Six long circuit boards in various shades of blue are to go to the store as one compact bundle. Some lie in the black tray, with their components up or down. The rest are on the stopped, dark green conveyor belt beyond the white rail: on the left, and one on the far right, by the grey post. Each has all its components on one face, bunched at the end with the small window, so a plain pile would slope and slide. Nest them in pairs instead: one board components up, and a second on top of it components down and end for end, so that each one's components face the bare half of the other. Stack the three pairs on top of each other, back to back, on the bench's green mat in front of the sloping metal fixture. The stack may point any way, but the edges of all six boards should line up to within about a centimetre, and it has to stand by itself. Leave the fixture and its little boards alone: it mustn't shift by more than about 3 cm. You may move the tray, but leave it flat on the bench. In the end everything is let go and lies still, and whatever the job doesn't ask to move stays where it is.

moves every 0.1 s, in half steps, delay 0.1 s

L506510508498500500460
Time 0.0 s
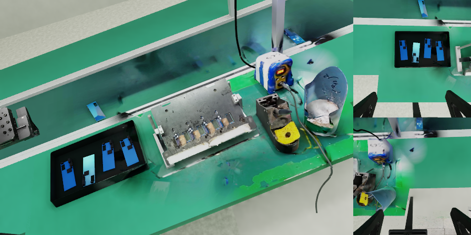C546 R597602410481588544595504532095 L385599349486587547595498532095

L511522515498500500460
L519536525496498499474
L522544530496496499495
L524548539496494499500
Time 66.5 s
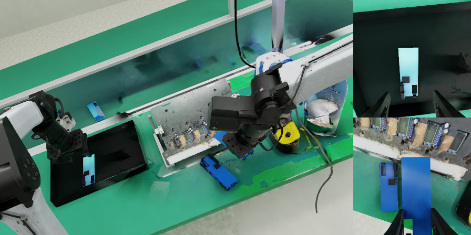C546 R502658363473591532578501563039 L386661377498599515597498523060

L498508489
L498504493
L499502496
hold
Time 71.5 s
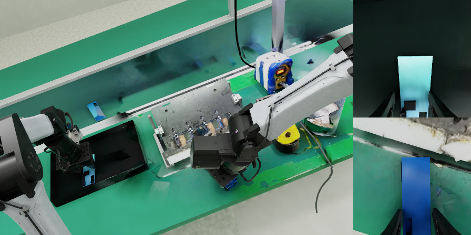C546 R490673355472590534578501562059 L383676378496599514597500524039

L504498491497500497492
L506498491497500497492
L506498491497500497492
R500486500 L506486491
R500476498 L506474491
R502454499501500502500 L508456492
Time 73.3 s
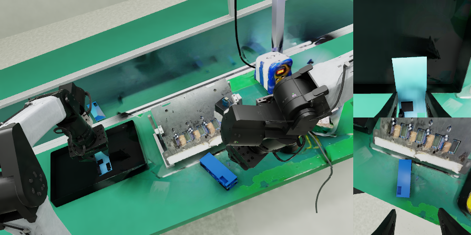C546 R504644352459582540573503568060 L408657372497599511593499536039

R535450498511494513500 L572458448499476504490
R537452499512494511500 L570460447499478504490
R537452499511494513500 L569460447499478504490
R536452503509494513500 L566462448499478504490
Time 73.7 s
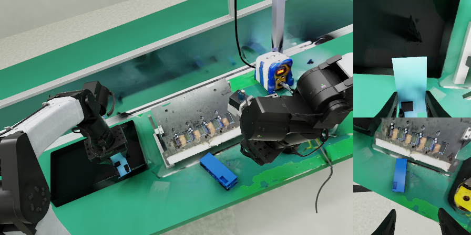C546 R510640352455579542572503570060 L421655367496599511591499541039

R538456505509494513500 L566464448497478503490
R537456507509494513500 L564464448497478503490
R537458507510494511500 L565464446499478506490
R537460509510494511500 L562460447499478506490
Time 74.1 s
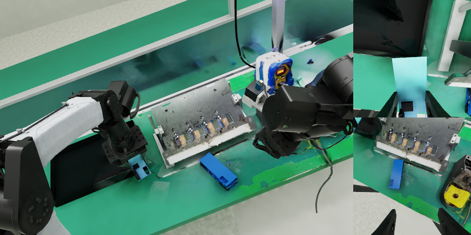C546 R518634352450575544569504572060 L436655362496600509589499546039

R538462511512494511500 L560458449499480506490
R542464514512492511500 L559456451501480504490
R541464516512492511500 L560454457501480504490
R538464520510492511500 L563456462503480505490
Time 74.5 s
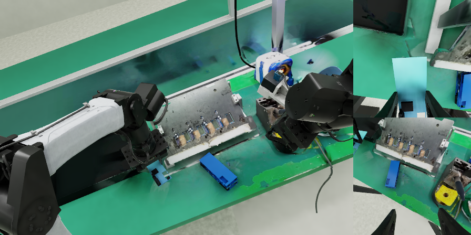C546 R525630354447571546567503574060 L450654356495600508587500550039

R536466523510494511500 L562460464501482506490
R535470527510494511500 L559476467498482508490
R536472531512494511500 L557486469498482508490
R521476524508496510500 L528484478498484508490
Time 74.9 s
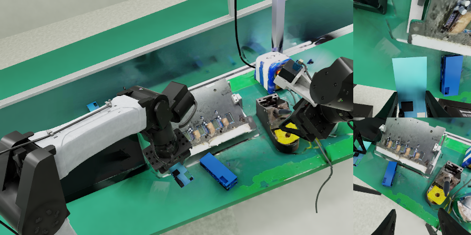C546 R532627357443568546564502577060 L464653352496600508585499553038

R519476523508494510500 L522486485500486508490
R517478525508494510500 L520488493501488506490
R515482522506494508500 L514486495501490506490
R514478518506492510500 L512488495501492506490
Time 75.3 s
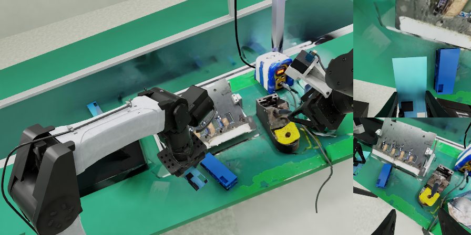C546 R537625362441564549564500577060 L470656351494600507582501557038

R509480514504490509500 L509486498503494505490
R512486517504492509500 L508484502503494505490
R509484514502492511500 L504484501503496505490
R503484511502492511500 L500480502503496505490
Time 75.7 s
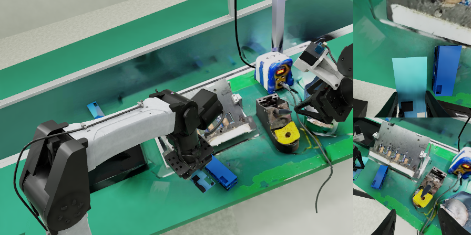C546 R540624365439562550562499578060 L473658350493600506581502558038

R500484508502492509500 L498476501503496503490
R500484508502490509500 L496476501503496503490
R497486505502492509500 L496474501
R497486503500492510500 L496476499
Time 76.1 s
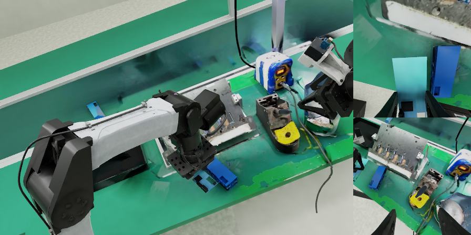C546 R542623367438561550561498579060 L473659351494600506581501559038

R495486503500492510500 L496476499
R493486502500494510500 L494476499
R492486500500494510500 L494474499
R488486497500494508500 L492472498
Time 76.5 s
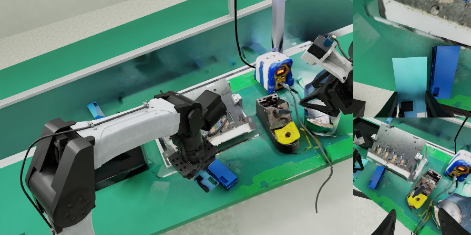C546 R543623368437560549560498580060 L474660351494600507580501559038

R488488497500496508500 L492472498
R488486497500496508500 L492472498
R488486497500496508500 L489476495501500506490
R490488498498498508500 L486484490499500506490
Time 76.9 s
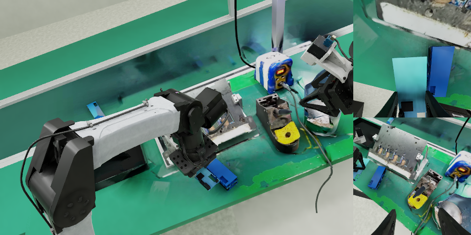C546 R543623368436560548559498580060 L475658352494600508580500560038

R494490499499498506500 L486488490
R496494499 L491490494
R498496500 L497490497
L500490500
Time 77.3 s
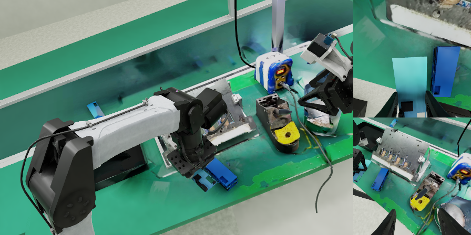C546 R541622367434558547558501581060 L473657351490599506580504560038

L503492503
L503494503
L503498503
hold
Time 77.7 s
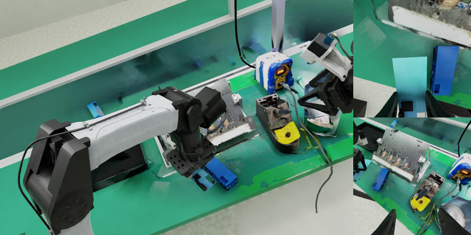C546 R541622367434558547558501581060 L473656351491599507580503560038

hold
L510504509
L519506515502502500490
L531514524
L537526527
L540546530496502507490
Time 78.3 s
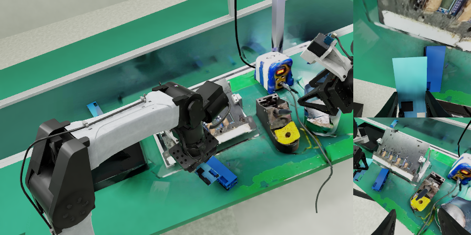C546 R541622367434558547558501581060 L477654354494599511581498559038

L538552530496504507490
L528544521496502507490
L520542517497502505490
L519542517497502505490
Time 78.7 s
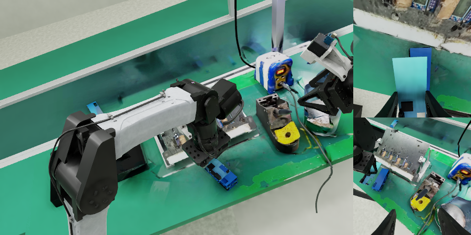C546 R541622367434558547558501581060 L483658358493599510581500558038

L517544514497502505490
L512542511497502505490
L507542506497502505490
L507540506
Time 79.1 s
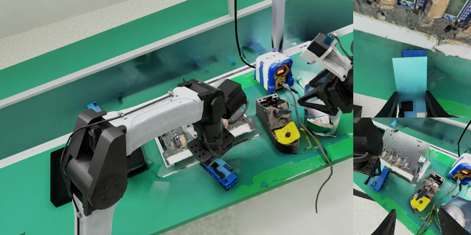C546 R541622367434558547558501581060 L485661360492599510582501558038

L509542506
L507540506
L505540505
L503542503
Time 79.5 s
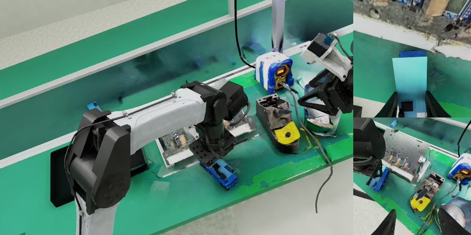C546 R541622367434558547558501581060 L485663361492599510582501558038

L501542502
L500542500
L497542497497502505490
L495540495495502505490
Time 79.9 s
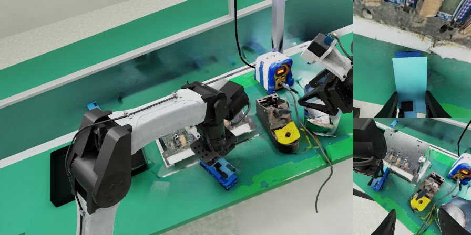C546 R541622367434558547558501581060 L486663362493599511582499558038

L495540495495502505490
L495538495494502507490
L493538494494502507490
L493534494494502507490
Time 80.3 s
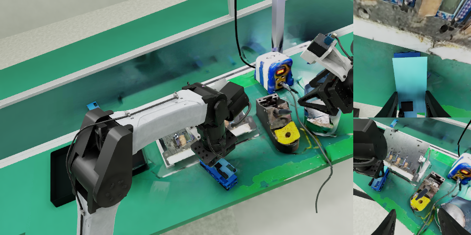C546 R541622367434558547558500581060 L486665362493599511582499558038

L495522495
L500506500
hold
hold
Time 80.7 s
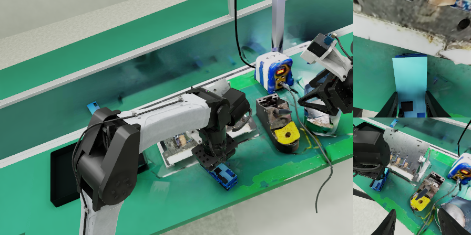C546 R541622367434558547558500581060 L486669361491599509582503557038

hold
L500498500500500498523
L500498500500500498523
L500498500500500498516
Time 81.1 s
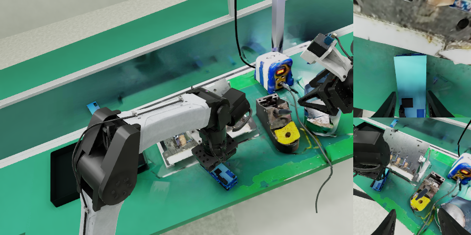C546 R541622367434558547558500581060 L486669361491599509582502557059

hold
hold
hold
L500484498
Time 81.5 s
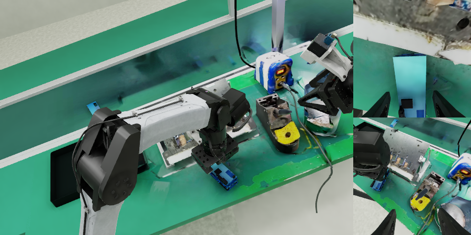C546 R541622367434558547558500581060 L485669361490599509582503557060

L502472500
L500452500
L498432501
L486414505504500499500
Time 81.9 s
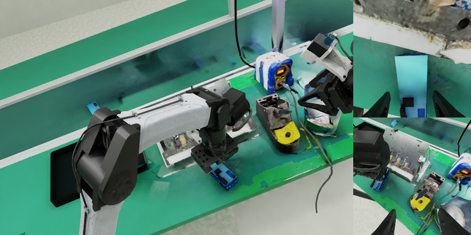C546 R541622367434558547558500581060 L486667361490599509582503557060

L472402506
L451404509506500501500
L432410516505498503500
L414426522505498503500
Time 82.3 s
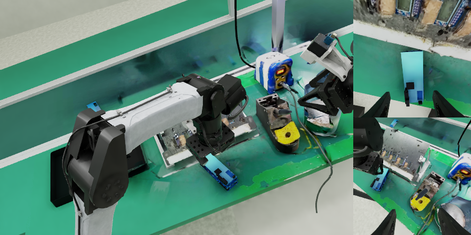C546 R541622367434558547558500581060 L482655362491599511583501556060

L410438523505500505500
L410450523507502506500
L409460519505502505500
L408468521505502505500
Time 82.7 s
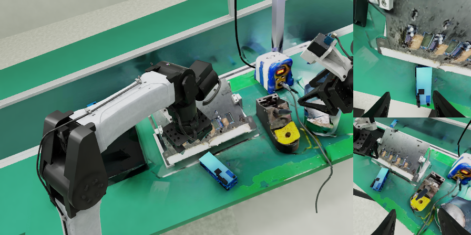C546 R541622367434558547558501581060 L469648367490599513582501558060

L408472523507504506500
L409474525509504506500
L413474528511504505500
L415474535512504503500
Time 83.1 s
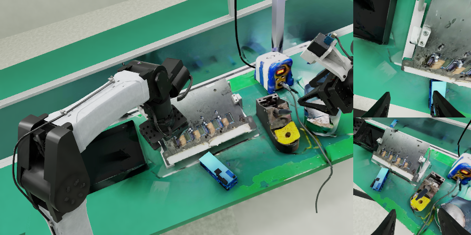C546 R541622367434558547558500581060 L454646370487598514581503558060

L415476537514504503500
L416478539513506505500
L418480540515506506500
L421480545515506506500
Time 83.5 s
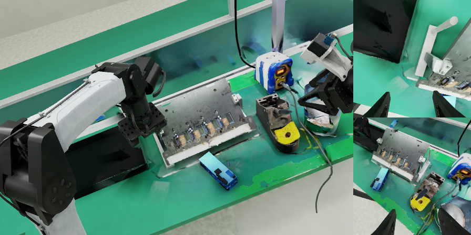C546 R541622367434558547558500581060 L440645375485597517581502558060

L420482549517506506500
L421482553517506508500
L421484555517506508500
L424486560518506509500
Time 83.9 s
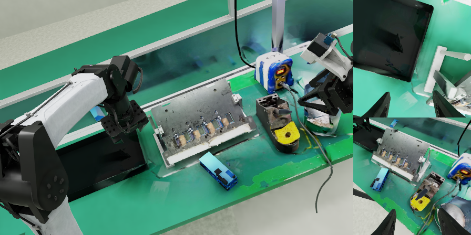C546 R541622367434558547558500581060 L427645381482596521582502558060

L425488564518506509500
L428494569518506511500
L429498573518506513500
L431502582518506513500
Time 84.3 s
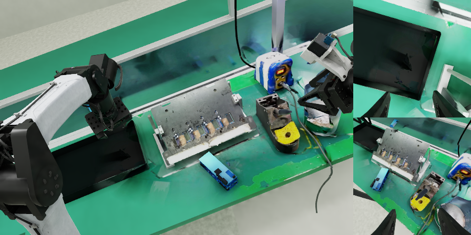C546 R541622367434558547558500581060 L417644386479594526582502557060

L433500589519506513500
L436498594522506512500
L436498595523504514500
L439500596523504514500
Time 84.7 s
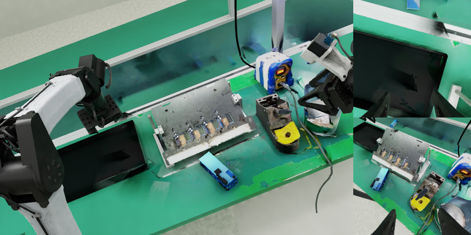C546 R541622367434558547558500581060 L406647397475592531583504555060

L441500599523504514500
L440502601525504514500
L440502603525504514500
L440504601525504516500
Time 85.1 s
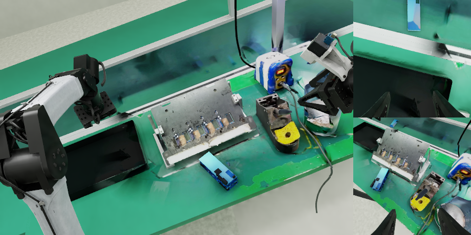C546 R541622367434558547558500581060 L399651407471588537584505554060

L442504603527504517500
L442506601527504517500
L442506601527504517500
L440510601529502517500
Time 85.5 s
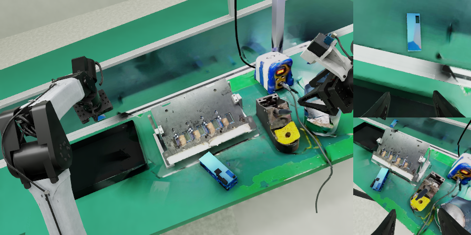C546 R541622367434558547558500581060 L391655419466584543585507553060

L444510595527502517500
L457502576523502514500
L465498568524502512500
L468494562522502510500
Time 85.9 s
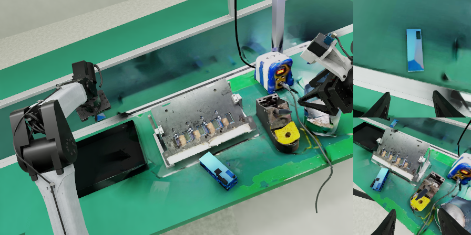C546 R541622367434558547558500581060 L385661429462578549585509551060

L469494560522500510500
L473492551518500509500
L476494541517500508500
L478492540517500506500
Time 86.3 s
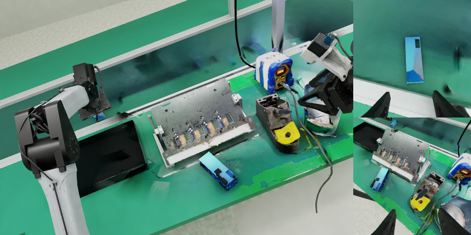C546 R541622367434558547558500581060 L383663433461575553586510551060

L478492540519498507500
L478494538517498506500
L478496538516498504500
L479498536514498503500
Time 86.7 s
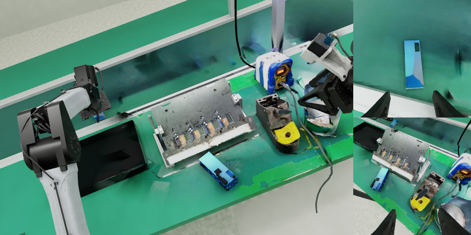C546 R541622367434558547558500581060 L382665435459573555586510550060

L480494532514498503500
L480490530512498503500
L483488529512498503500
L485488527512498503500
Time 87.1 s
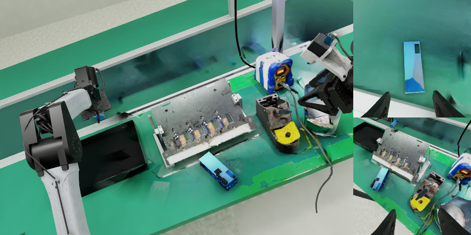C546 R541622367434558547558500581060 L381666437459572555586510550060

L485490521510498502500
L485490519510498502500
L485490521510498500500
L485490521510498500500
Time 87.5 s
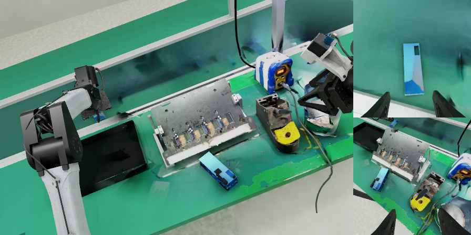C546 R541622367434558547558500581060 L381666438459572556586510550060

L487490518510498500500
L493492513508498502500
L500494508
L503498505
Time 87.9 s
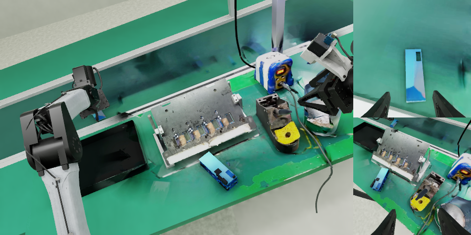C546 R541622367434558547558500581060 L379664440458569558585509552060

hold
L504502501
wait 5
L496508507
L492516515
